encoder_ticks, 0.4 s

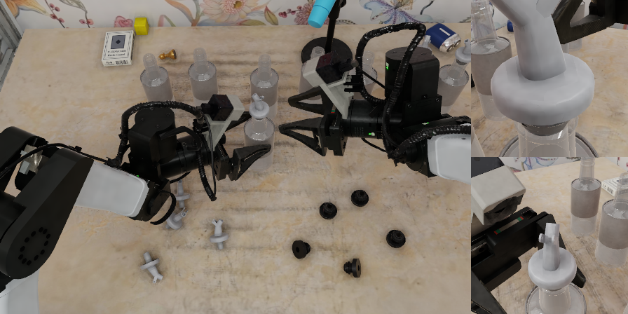R joints 14 106 62 15 -56 -21, 406 -53 157, 26 93 -27, 96 -29 -6, 55. L joints -23 120 52 57 39 8, 415 6 97, 44 -89 -15, -90 -44 -2, 71. Camera -8 0 705, 52 5 -85, 3 -100 -4
2213,3251,2750,2220,1411,1810,55,1783,3417,2638,2701,2496,2138,71

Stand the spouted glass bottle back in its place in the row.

2192,3214,2747,2188,1381,1780,56,1779,3424,2648,2676,2486,2140,70
